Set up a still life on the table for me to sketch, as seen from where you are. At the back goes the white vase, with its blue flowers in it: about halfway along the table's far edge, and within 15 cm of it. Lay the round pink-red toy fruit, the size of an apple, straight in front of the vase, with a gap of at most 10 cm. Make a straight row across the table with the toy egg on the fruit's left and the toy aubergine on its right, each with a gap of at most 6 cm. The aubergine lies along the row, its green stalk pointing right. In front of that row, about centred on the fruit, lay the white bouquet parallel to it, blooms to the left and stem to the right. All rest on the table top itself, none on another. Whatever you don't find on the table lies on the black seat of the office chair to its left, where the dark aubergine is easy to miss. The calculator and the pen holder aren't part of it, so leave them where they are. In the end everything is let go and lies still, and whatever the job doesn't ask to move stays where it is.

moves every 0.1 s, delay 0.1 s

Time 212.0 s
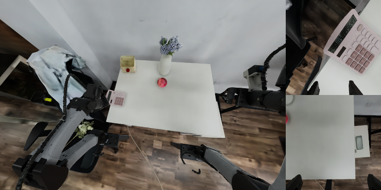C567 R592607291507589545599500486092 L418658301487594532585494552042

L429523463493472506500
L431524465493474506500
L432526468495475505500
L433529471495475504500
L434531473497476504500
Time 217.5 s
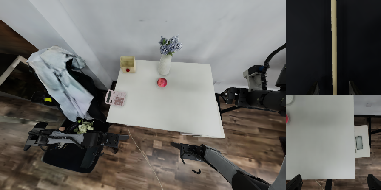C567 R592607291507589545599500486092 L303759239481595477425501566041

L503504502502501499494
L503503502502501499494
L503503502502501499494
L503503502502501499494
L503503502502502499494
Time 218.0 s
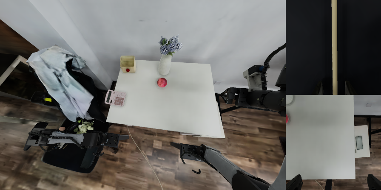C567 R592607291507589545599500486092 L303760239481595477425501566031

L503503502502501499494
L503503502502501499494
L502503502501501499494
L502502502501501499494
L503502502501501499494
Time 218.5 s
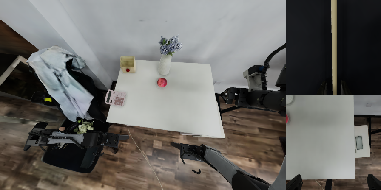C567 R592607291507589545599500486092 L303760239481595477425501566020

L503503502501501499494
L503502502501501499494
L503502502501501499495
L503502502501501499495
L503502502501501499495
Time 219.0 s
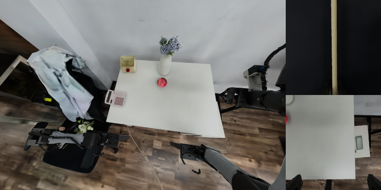C567 R592607291507589545599500486092 L303760239481595477425501566009

L503502502501501499495
L503502502
L503502501
L503502501
L502502501
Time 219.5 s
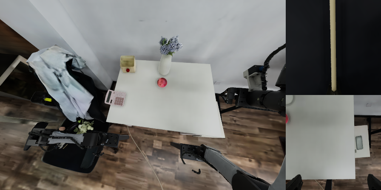C567 R592607291507589545599500486092 L303760240481596478425500566001

L503502500
L502496500
L502490500
L502478498
L499466496
L494451490
L482438485500501504500
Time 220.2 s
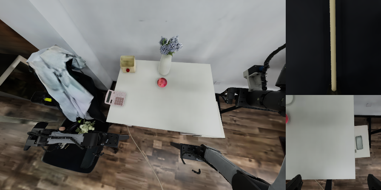C567 R592607291507589545599500486092 L309759239486597478425504566001

L476434482500501506500
L477437481500501506500
L485451486500501504500
L492463491
L495475496
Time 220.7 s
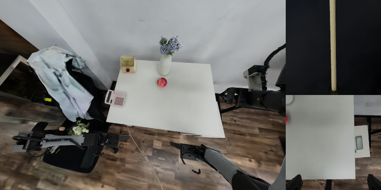C567 R592607291507589545599500486092 L304741233482596478425501566001

L495480499
L493482500
L491481500
L490481499
L489481499500501503500
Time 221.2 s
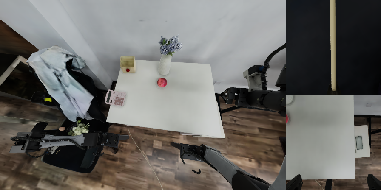C567 R592607291507589545599500486092 L305740232484596478425503566001

L489481499500501503500
L489480499500501503500
L488480499500500504500
L488480499500500504500
L487480499500500504500
L487480499500500504500
L487480499500500504500
L500500500500500500500
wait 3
L503490506502500499500
L507481512503501498500
L515462525506502496500
L517442534508502496500
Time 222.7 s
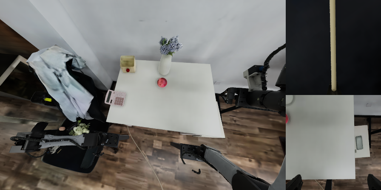C567 R592607291507589545599500486092 L309740233488597480426505567001

L516427544510504497500
L517423548511505497500
L525427548512505495500
L535432546511506492500
L542435544511507491500
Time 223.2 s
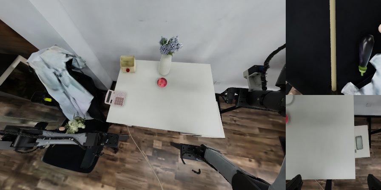C567 R592607291507589545599500486092 L315713248489599492431499573001

L544435544510509491500
L546435543509511492500
L547435542508512493500
L551437541508514493500
L553438540507516493500
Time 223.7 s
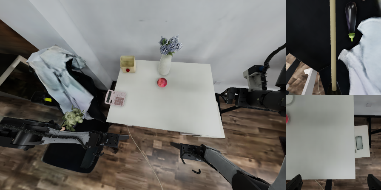C567 R592607291507589545599500486092 L328687264494600503441494581001

L556440539506517494500
L558441538506517494500
L560442537505517495500
L561444536505517496500
L562445535504517497500
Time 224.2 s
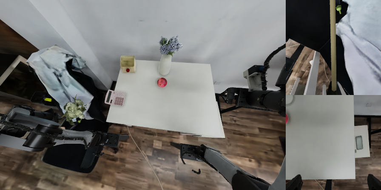C567 R592607291507589545599500486092 L346664280497599512461488591001

L561444534505517498500
L562444532505518500500
L564446529505518501500
L570451523505519501500
L572454519505520501500
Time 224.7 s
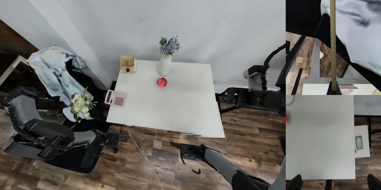C567 R592607291507589545599500486092 L369643294498598518489481598001

L576460513504522501500
L577464511504524502500
L579471506504526502500
L578476502505527503500
L576482500505528503500
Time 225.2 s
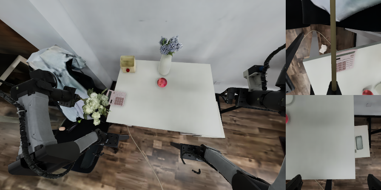C567 R592607291507589545599500486092 L400629301503597525527475593001

L573486499505528503500
L569493499504528503500
L566497500504528504500
L563501500504528504500
L562504502505528504500
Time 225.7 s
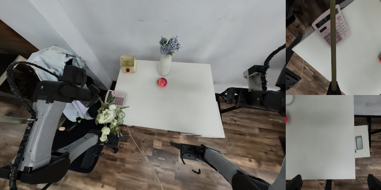C567 R592607291507589545599500486092 L432626299513596525568473568001

L560508505505528503500
L561511506505529503500
L561512507505530502500
L562513506506533502500
L562513506507534502500
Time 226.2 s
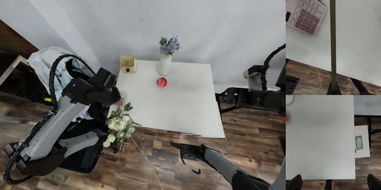C567 R592607291507589545599500486092 L457631298519596519591476533001

L563512506508535501500
L564511507508536500500
L565510508509537499500
L565511506509537499500
L565512504508538499500
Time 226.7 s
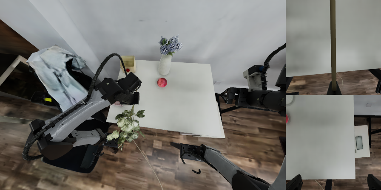C567 R592607291507589545599500486092 L480639297521597513597480489001

L564514502508539498500
L563514502508539498500
L562515500508539498500
L562515499508540498500
L560516497508540498500
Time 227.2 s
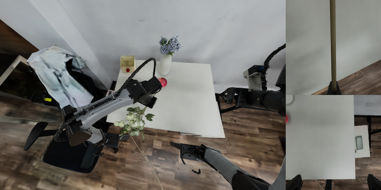C567 R592607291507589545599500486092 L502648297523597508582485445001

L558516496507540498500
L556517495507541497500
L554517494507541497500
L551518493507541497500
L550519491507541497500
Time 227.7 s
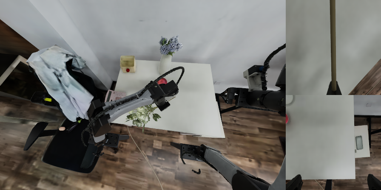C567 R592607291507589545599500486092 L522657296525597503547491412001

L549522490507541497500
L546525489506541498500
L541535489506539498500
L536545488505536498500
L524545489503527498500
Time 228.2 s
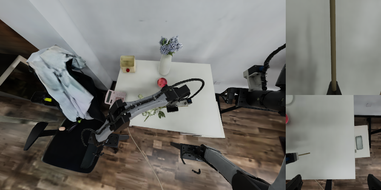C567 R592607291507589545599500486092 L538669294526597498502497400001

L519539493502518497500
L515525496501510496500
L512518497501506496500
L509514495500504497500
L506512494499503498500
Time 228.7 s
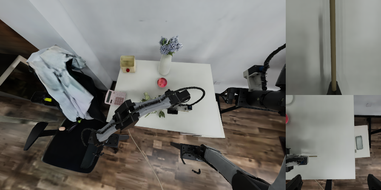C567 R592607291507589545599500486092 L542680293526597496485500401001

L505510494499503499500
L505508494
L505508494
L505508494
L505508494
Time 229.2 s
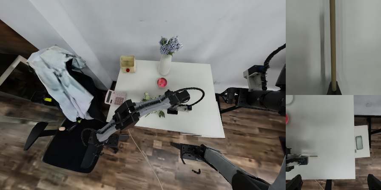C567 R592607291507589545599500486092 L543681293526596496484501401001

L505508494
L505507494
L505507494
L504506494
L504503495
L503501497
L502501498
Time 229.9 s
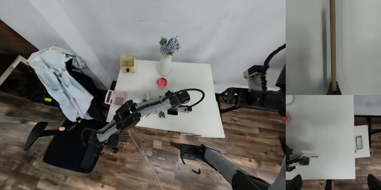C567 R592607291507589545599500486092 L543682292526596495483500401001

L502501498
L502501498
L502501498
L502501498
L502501498
L502501498
L501500498
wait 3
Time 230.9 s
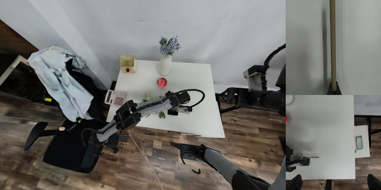C567 R592607291507589545599500486092 L544683292526596495482500402001

hold
L500500500500500500540
L500499500500499500540
L500499500500499500526
hold
hold
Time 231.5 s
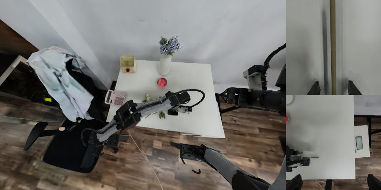C567 R592607291507589545599500486092 L544683292527596495482500402041

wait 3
L498489501
L496479501
L491462501
L488443503500497499500
L471429504500489499500
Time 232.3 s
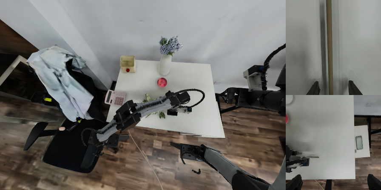C567 R592607291507589545599500486092 L542682291524597494482498402042

L454420503500481499500
L434430503499471501512
L421446505498464503512
L417467505496460505519
L419479504495459505513
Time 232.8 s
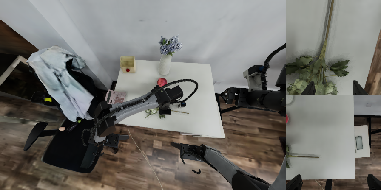C567 R592607291507589545599500486092 L522659289524597497507495400056

L421484504495459504519
L423485503496459503513
L423486503496459502507
L423488502496459502500
L422493500495459502500
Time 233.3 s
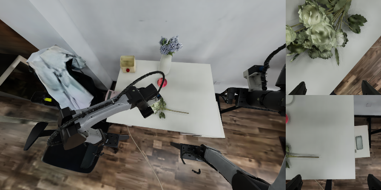C567 R592607291507589545599500486092 L491654289519598500553489416078

L422496498495459502500
L422501496495460502500
L422503494495460501500
L423507492496461502500
L424510491496462502500
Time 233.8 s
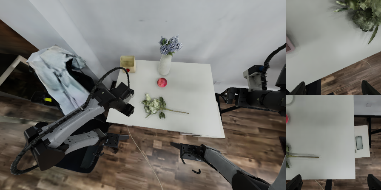C567 R592607291507589545599500486092 L460655289517598503588486455078

L425513489496463503500
L425516489496463503500
L426519487497465504500
L427521486497466505500
L428523486497469506500
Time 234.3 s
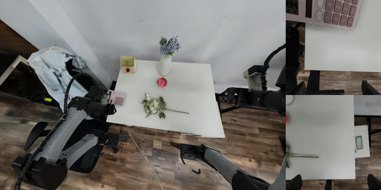C567 R592607291507589545599500486092 L430661286513599507599487510078

L428525488497470507500
L428527489497471508500
L428530490497472509500
L427531491497472510500
L425532492497472511500
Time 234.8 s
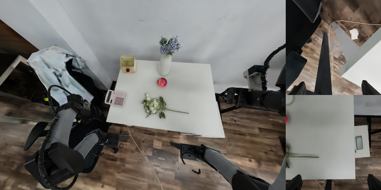C567 R592607291507589545599500486092 L402672281505600504582493557078

L423533494496471512500
L421533494496470512500
L419532494496468512500
L413529496497466513500
L411529496498464513500
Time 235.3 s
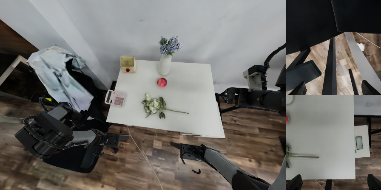C567 R592607291507589545599500486092 L376688277500600495552504585078

L412531493498463511500
L416533490498462510500
L418534489499461509500
L422536487500461508500
L424538486502461508500
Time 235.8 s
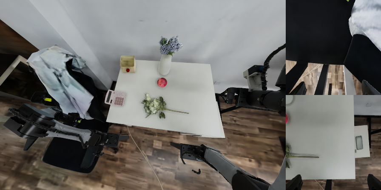C567 R592607291507589545599500486092 L344703276495600493507507599078

L427541485503462508500
L430543485504462508500
L433545486505462508500
L434546486505462509500
L439548487505464508500
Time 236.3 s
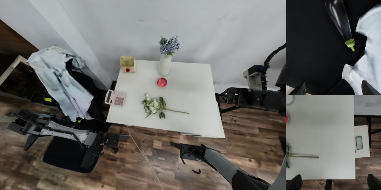C567 R592607291507589545599500486092 L315722273489599495462500592078

L443549487504466508500
L460543488502474505500
L475536489501481503500
L490520490499489501500
L496509490499493500500
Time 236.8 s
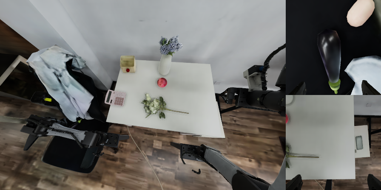C567 R592607291507589545599500486092 L297740271482598497435491576078

L498501490498495500500
L497500490498496500500
L497500490498497500500
L498500490498497500500
L499501490498497500500
